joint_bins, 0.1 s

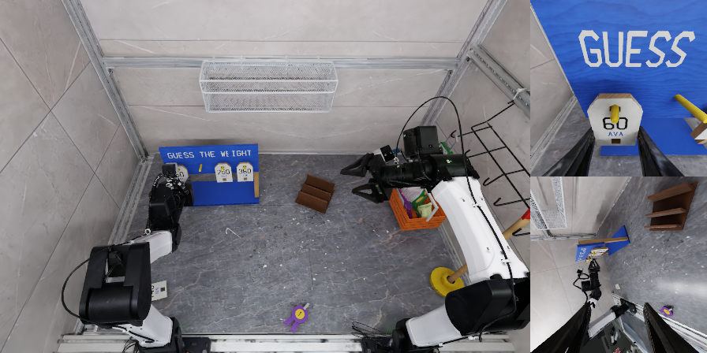R joints 4 87 94 -63 -42 45, 347 -170 314, 37 71 -61, -29 -53 -80, 64. L joints 4 91 38 40 1 0, 457 332 179, 98 4 -21, 4 -100 1, 51. Camera -121 65 891, 64 -1 -77, -1 -100 1

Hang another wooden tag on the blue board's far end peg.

128 128 128 128 128 128 179 128 128 128 128 128 128 184
